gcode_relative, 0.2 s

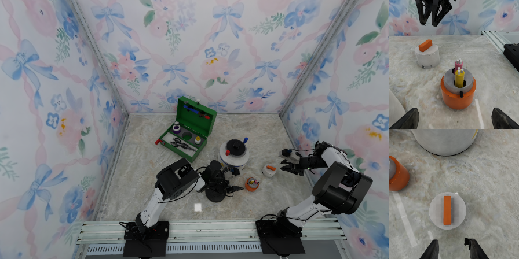R 277 -389 109, 27 52 -81, 91 -42 4, 35. L 215 -156 69, -3 -97 -24, -100 3 0, 83. Camera -94 95 902, 61 -2 -79, -1 -100 1

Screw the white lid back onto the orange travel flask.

T1 G91 G1 X0.7 Y-1.4 Z1.2 A-0.2 B-0.1 C0.0 S35.0
T2 G91 G1 X0.2 Y0.3 Z0.1 A0.0 B0.0 C0.0 S83.8
